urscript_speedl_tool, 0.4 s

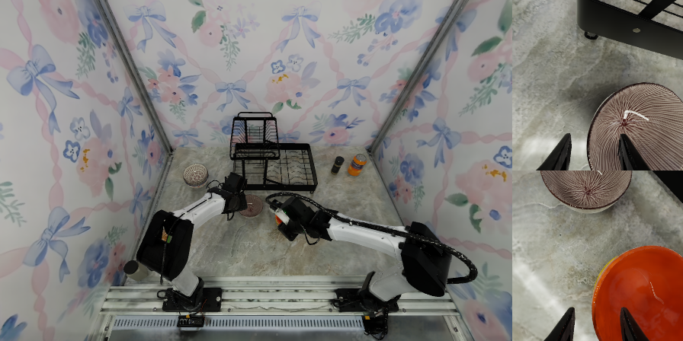R 109 790 363, -34 86 39, 67 -7 74, 41. L -79 807 465, 12 89 43, 97 -20 15, 39. Camera 882, 0 78 63, 100 0 0

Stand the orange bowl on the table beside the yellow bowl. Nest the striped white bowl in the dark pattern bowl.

speedl(in_tool([-0.002, 0.001, 0.003, 0.00, 0.01, 0.00]), a=5) # right
rq_move(145) # right
speedl(in_tool([-0.002, -0.001, 0.003, 0.00, 0.01, 0.00]), a=5) # left
rq_move(146) # left
